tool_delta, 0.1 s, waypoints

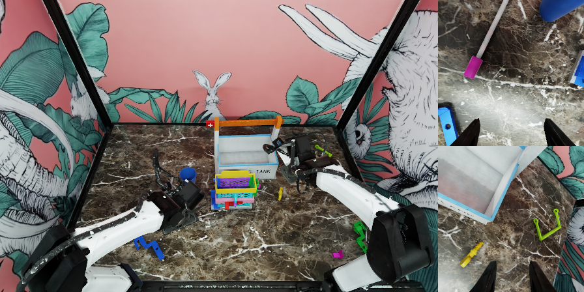R 275 727 520, 12 78 62, 80 -44 41, 35. L -120 796 348, -4 94 35, 92 -11 38, 67. Camera 887, 1 76 64, 100 -1 0

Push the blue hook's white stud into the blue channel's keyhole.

R501500500499501499501 L503422502510472492501
